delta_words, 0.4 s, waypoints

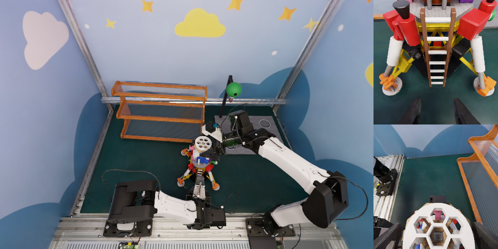R 82 623 405, -87 49 9, 11 1 99, 92. L 70 808 281, 8 55 83, 100 -1 -9, 44. Camera 882, 2 77 64, 100 -2 0

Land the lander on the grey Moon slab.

R up 1 away 2 tipaway 0 open 1 L left 108 up 70 away 41 tipaway 6 cw 26 tipright 1 open 1
